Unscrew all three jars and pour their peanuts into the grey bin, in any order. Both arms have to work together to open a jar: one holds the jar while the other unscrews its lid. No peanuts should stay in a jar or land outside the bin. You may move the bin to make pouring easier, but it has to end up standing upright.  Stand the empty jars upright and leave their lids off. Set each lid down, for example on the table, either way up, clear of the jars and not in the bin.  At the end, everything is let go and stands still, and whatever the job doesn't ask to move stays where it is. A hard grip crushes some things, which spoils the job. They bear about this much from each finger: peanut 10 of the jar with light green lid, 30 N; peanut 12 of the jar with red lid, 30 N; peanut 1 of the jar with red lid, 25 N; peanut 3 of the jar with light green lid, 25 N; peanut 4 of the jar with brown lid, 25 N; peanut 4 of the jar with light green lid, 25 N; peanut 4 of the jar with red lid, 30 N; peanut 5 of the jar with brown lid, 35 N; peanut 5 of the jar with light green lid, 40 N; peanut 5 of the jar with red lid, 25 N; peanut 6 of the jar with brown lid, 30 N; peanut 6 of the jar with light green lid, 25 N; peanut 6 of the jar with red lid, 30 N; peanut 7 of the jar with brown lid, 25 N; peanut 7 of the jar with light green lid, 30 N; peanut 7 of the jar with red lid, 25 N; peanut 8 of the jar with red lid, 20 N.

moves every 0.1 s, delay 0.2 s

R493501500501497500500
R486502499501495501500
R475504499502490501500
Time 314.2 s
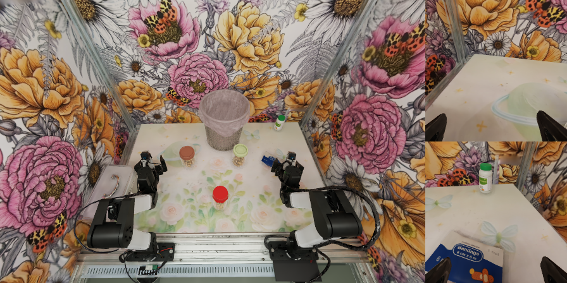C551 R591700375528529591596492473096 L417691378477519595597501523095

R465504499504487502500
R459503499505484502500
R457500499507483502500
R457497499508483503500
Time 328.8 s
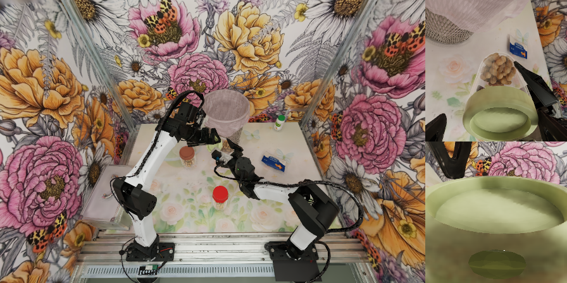C551 R507669380459503591562428530080 L496657373559576529580450468095

R500503500 L500491498509499498500
R500503500 L498488501508499498500
R501503500 L498490501506499499467
R501504500 L498491500505499499467
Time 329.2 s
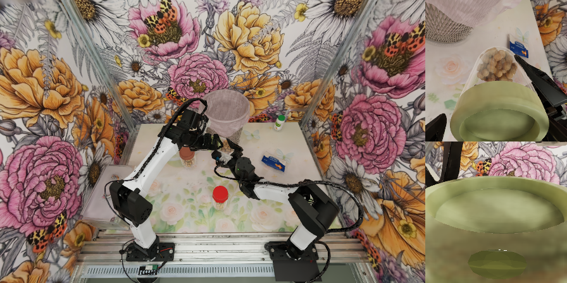C551 R506668380459502591562428530080 L497659372559574532580451465095

R501503501 L496493500505498500482
R501503501 L495494500505498501485
R501503501 L495494500505498501485
R502503501 L495494501504499501485
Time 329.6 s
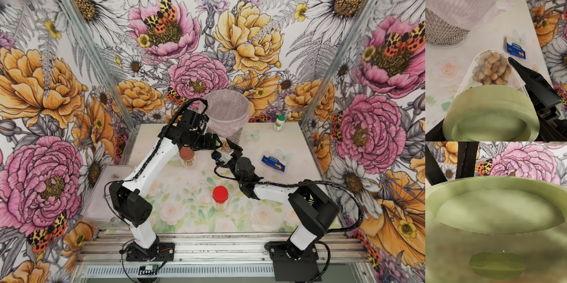C551 R506669380458503591562427531081 L498658371561573532579450465078

R502503501 L494492500501495499490
R502503501 L492491499497490497490
R501503500 L493491499484476490490
R501503500 L493491498473462483490
R501503501 L494491498464452478490
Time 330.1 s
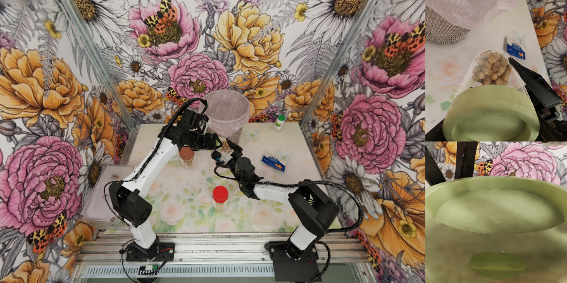C551 R506669380458503591562428531081 L498658371561573532579447471078

R502503501 L494491499459447475490
R503504501 L494493499457444474490
R503504501 L494493499456444474490
R503504502 L492493498465454480490
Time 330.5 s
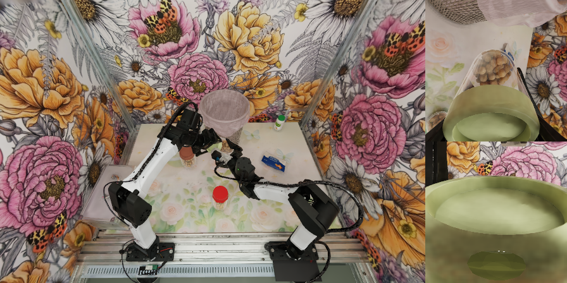C551 R506668379457502590562428531080 L498657371561573531567431529078

R503505501 L490492498474465486490
R503505501 L488490496482475490490
R503505501 L485487494486480493490
R503505501 L481483492490484495490
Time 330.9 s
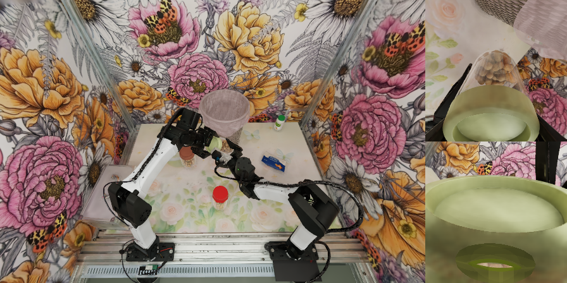C551 R506668379457502590563429531080 L498657372562572531537438569078

R502505501 L478480490492487496490
R502505501 L475476488496490498490
R503505501 L472472486498493499490
R505506503499503498490 L471469487501494500490
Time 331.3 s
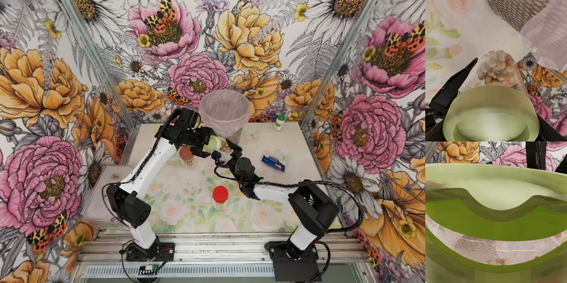C551 R504668378456501590562428531081 L496655370561573529527446580078

R508508505498504498490 L470466487503495500490
R510511506497505497490 L474470489504495500490
R510512507497505497490 L480477489503496500490
R507512505497503497490 L489488490
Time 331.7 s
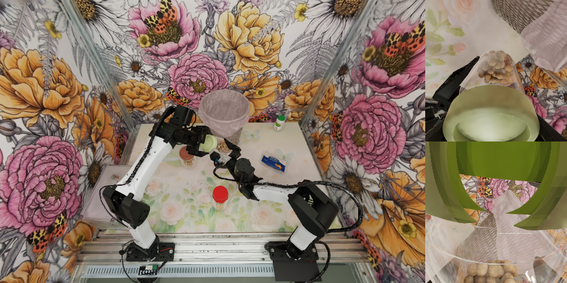C551 R504666378456499590563428530080 L490649369561573532523446581078

R504511503497502497490 L493494494
R503512503497501497490 L494495495
R503512503497501497490 L494495495
R503512502497501497490 L494494496
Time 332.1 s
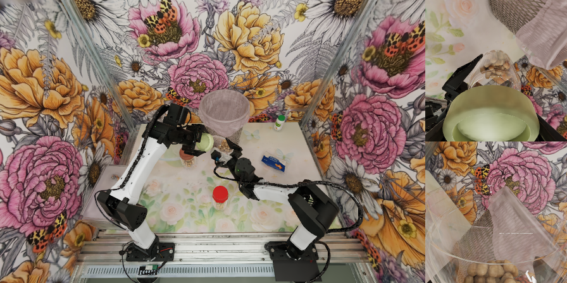C551 R505666379458499591564428529080 L489647368561573532523445581078

R503512502497501497490 L494494496
R503512502497501497490 L494494496
R503512502496501497490 L494494496
R503512502497501497490 L494494496
R503511502497501497490 L494494496
R502511502497501497490 L495495497
R502511502497501497490 L497498499
R502511502497501497490 L498501500
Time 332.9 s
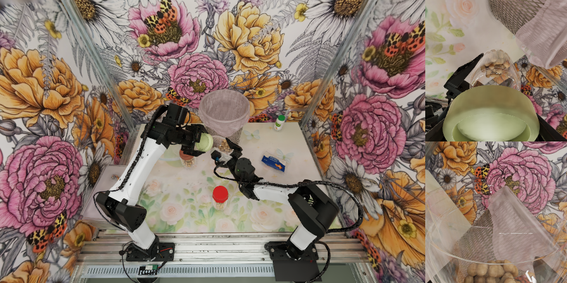C551 R505667379458499591564428529080 L488645367561572534522444580078

R502511502497501497490 L498503501
R502511502497501497490 L498502501
R502510502497500498490 L499502501
R502509501497500498490 L499502501
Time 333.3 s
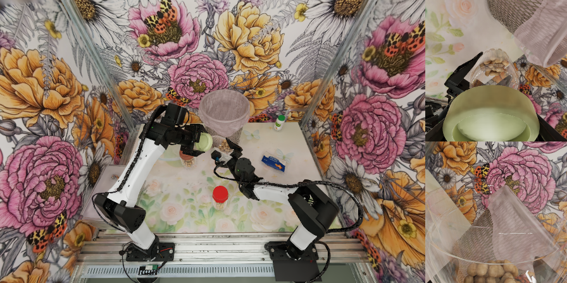C551 R505667379458500591563428529080 L488645367561572534522444580078

R500507501 L499502501
R499505500 L499502501
R499504499 L499502501
R499503499 L499502501
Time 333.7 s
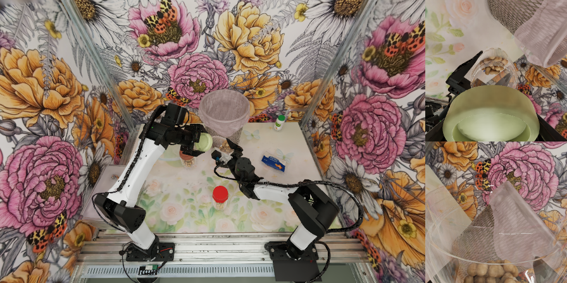C551 R506669380459502591562428530080 L488645366560572534522444580078

R499502499 L499502501
R499502499 L499502501
R505498501500500499490 L492501498501502502490
R512494502501500499490 L485501495502504504490
R522485503503501498490 L475505490503507507490
R529476502505500498490 L470509484504510510490
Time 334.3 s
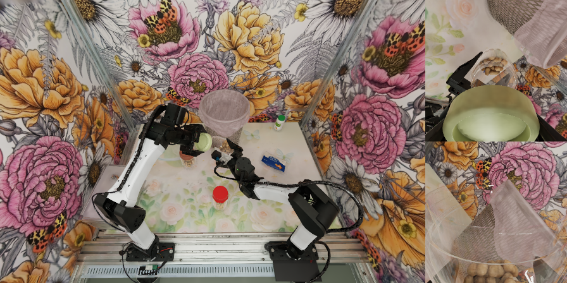C551 R507669380460503592562427530080 L486646367559573534523444580078

R531462500508499499490 L471519478502513512490
R529455498509498499490 L474526476501515513490
R525455497510497499490 L479534476499516514490
R521458497509497498490 L482538477499517514490
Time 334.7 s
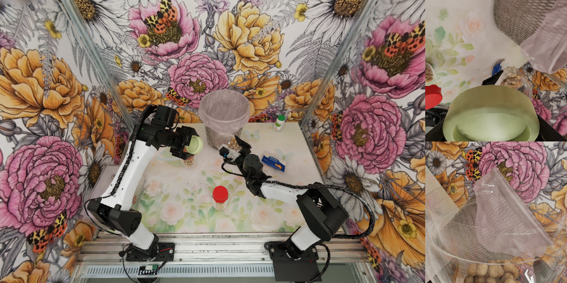C551 R519663383464500593561425524080 L476649363554578532534445576078

R518461499508496497490 L484539478499516514490
R516460500508496497490 L485539478499516514490
R513454505509495497490 L486538479499515513490
R510446508511495499490 L487538480499515513490
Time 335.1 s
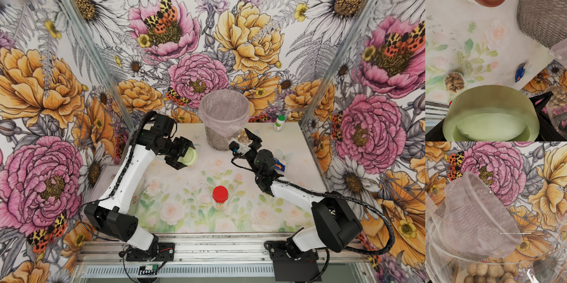C551 R528654384465495594560422518080 L470662356547585522551453572078

R507441513512493499490 L488538481500515513490
R504442515512492499490 L489538483500515513490
R500448520511491499490 L490538484501515513490
R496457525510490498490 L491538485501515512490
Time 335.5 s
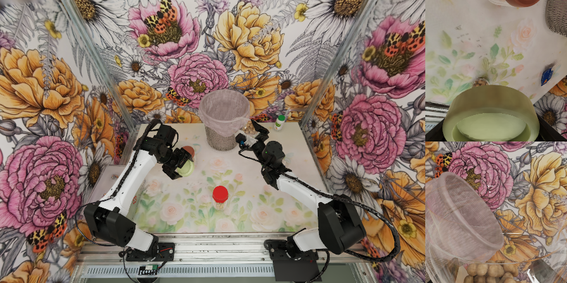C551 R534640389464488592558420512080 L465674349538592513565463567078

R491469531507490497490 L493538484501515512490
R490476534506489496490 L493537485501515512490
R489476534507489497490 L492538486501515512490
R490473534508489497490 L492538486500515512490
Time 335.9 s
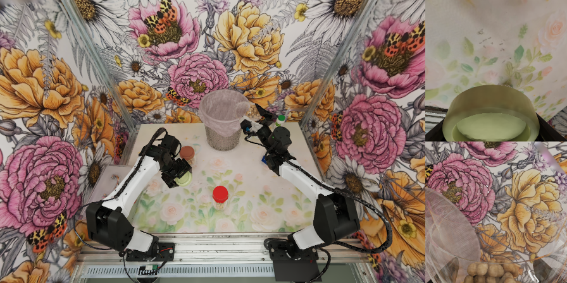C551 R535628399458479589557418508080 L463687343528596507577473558078

R490473534509489497490 L491539486500515512490
R490473534510489498490 L492539486500516512490
R490476534510489498490 L491540486500516513490
R490479535511488498490 L491540487500516513490
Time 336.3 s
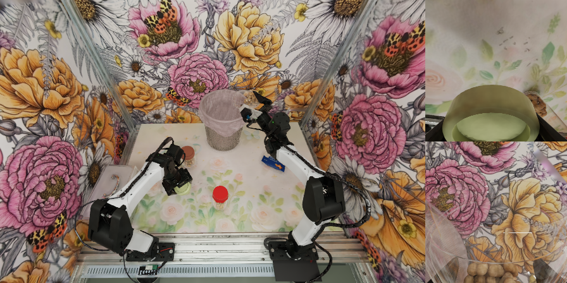C551 R534621412451473583555416506080 L460699338518598502586483548078

R491480535512488498490 L492540489500516513490
R492480535513488498490 L492541490499516514490
R493481531514488499490 L493539493499514512490
R494483528515488500490 L494536495499512510490
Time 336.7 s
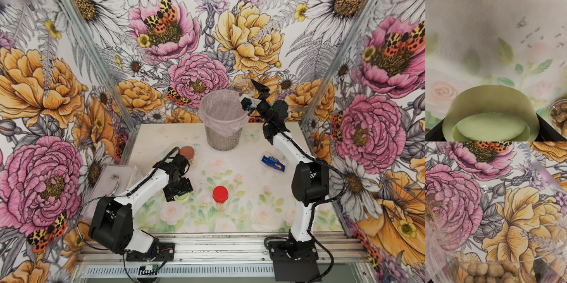C551 R533617426443466575552415501080 L458710333507600500593494535078

R495487521514490500490 L495532498500508507490
R497492518512491501490 L497529500500506505490
R498497511509493501490 L498527499500504503490
R498499507507494501490 L499524499499503503490
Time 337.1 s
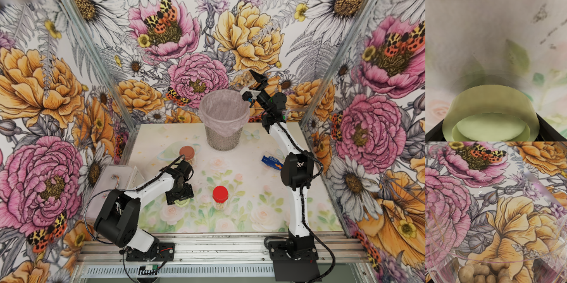C551 R533613437436454562552415491080 L457720333500600500596499527078

R499501503518507488490 L499517498499503502490
R499500501531520475490 L499512497499503502490
R499500501542532465490 L498508495498503503518
R500499501548538460490 L497507494497502503518
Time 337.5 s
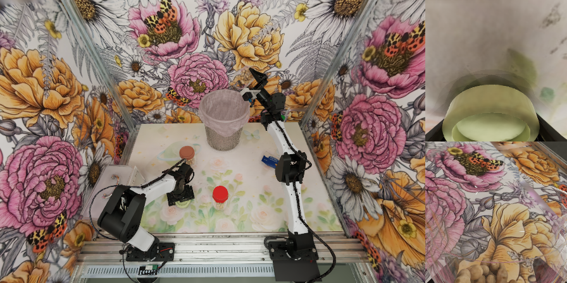C551 R532613438434451557544413477080 L457724334501600502596499527078

R500499502552541458490 L497507493497502503514
R500500502553542456490 L497507493497502503500
R494497492543526466490 L497499493497502503500
R488494483532511475490 L497492493497502503500
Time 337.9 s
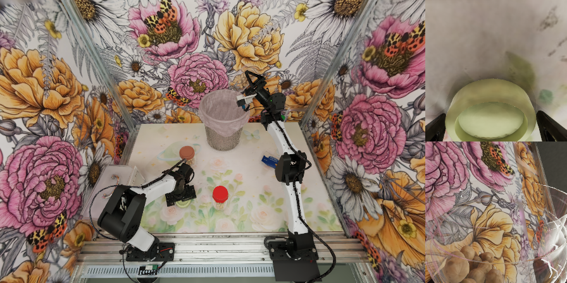C551 R532612438434451557493429430080 L457724334501600502596498527095

R484492474523498482490 L497479492497502503500
R482490468519491485490 L498466494497502503500
R482490465516488487490 L501464493504504504500
R482490463515487487490 L502471488508505506500
